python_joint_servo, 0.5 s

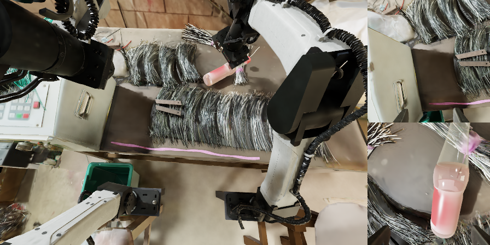R joints 12 128 120 -62 1 68, 505 -111 121, 33 4 -94, -78 -54 -30, 84. L joints -9 72 97 -82 -11 11, 270 200 323, 55 11 -83, -21 -94 -26, 46. Camera 60 16 552, 37 4 -93, 4 -100 -3
right.servo_j([0.202, 2.229, 2.093, -1.088, 0.026, 1.186])
right.gripper.move(0.084)
left.servo_j([-0.154, 1.263, 1.693, -1.427, -0.192, 0.197])
left.gripper.move(0.046)

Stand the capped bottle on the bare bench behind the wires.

right.servo_j([0.212, 2.253, 2.117, -1.224, 0.074, 1.255])
